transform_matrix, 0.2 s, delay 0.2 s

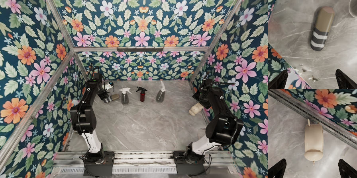R 343 -455 181, 23 -35 -91, -85 -53 -1, 89. L 443 331 168, 39 5 -92, -71 -61 -34, 85. Camera -113 69 903, 64 0 -77, -1 -100 0
right matrix: 0.474 -0.849 0.233 0.343 -0.772 -0.528 -0.354 -0.455 0.423 -0.012 -0.906 0.181; gripper: 0.089
left matrix: 0.583 -0.714 0.388 0.443 -0.788 -0.614 0.053 0.331 0.200 -0.336 -0.920 0.168; gripper: 0.085

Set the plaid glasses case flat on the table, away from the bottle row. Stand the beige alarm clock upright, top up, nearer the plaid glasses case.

right matrix: 0.472 -0.850 0.234 0.343 -0.772 -0.527 -0.355 -0.455 0.426 -0.013 -0.905 0.182; gripper: 0.090
left matrix: 0.473 -0.865 0.169 0.477 -0.876 -0.482 -0.016 0.311 0.096 -0.141 -0.985 0.128; gripper: 0.084
